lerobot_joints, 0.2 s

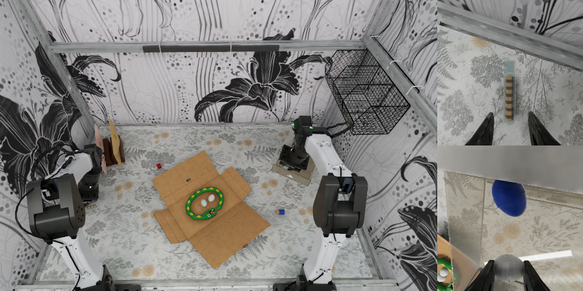R joints -3 112 96 -62 -9 21, 418 -300 119, 21 15 -97, -35 -91 -22, 31. L joints 14 112 78 -60 -28 -97, 312 467 66, -17 47 -87, 94 34 0, 39. Camera -117 -38 910, 63 0 -78, -1 -100 0
{"right_j1.pos": -2.9, "right_j2.pos": 112.0, "right_j3.pos": 95.5, "right_j4.pos": -62.2, "right_j5.pos": -9.4, "right_j6.pos": 20.7, "right_grip.pos": 34, "left_j1.pos": 13.8, "left_j2.pos": 112.4, "left_j3.pos": 78.2, "left_j4.pos": -60.3, "left_j5.pos": -27.6, "left_j6.pos": -97.0, "left_grip.pos": 42}

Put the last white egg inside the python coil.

{"right_j1.pos": -2.9, "right_j2.pos": 111.7, "right_j3.pos": 95.6, "right_j4.pos": -62.5, "right_j5.pos": -9.4, "right_j6.pos": 20.7, "right_grip.pos": 21, "left_j1.pos": 13.8, "left_j2.pos": 112.4, "left_j3.pos": 78.2, "left_j4.pos": -60.3, "left_j5.pos": -27.6, "left_j6.pos": -97.0, "left_grip.pos": 43}
